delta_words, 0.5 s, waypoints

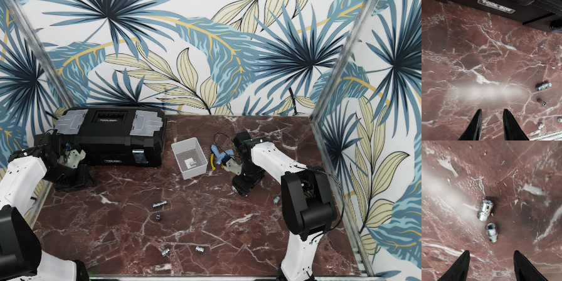R 141 822 432, 1 100 -1, 71 0 71, 53. L -395 750 404, 27 93 24, 95 -30 11, 27. Camera 880, 1 78 62, 100 -1 0

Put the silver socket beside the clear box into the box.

R right 2 down 44 near 2 ccw 3 close 1 L right 0 close 1
